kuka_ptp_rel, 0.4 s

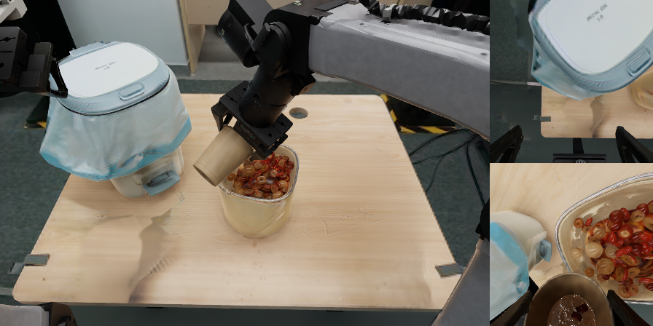R joints 40 101 93 -59 -6 78, 308 21 192, 23 33 -91, -55 -73 -40, 71. L joints 13 77 98 -84 6 10, 273 303 316, 46 -1 -89, 2 -100 2, 93. Camera -77 0 568, 67 2 -75, 2 -100 0

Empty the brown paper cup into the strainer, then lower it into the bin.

R: PTP_REL {A1 -3.55, A2 0.81, A3 -0.48, A4 -0.31, A5 -12.59, A6 -1.30}
R: GRIP(68.3)
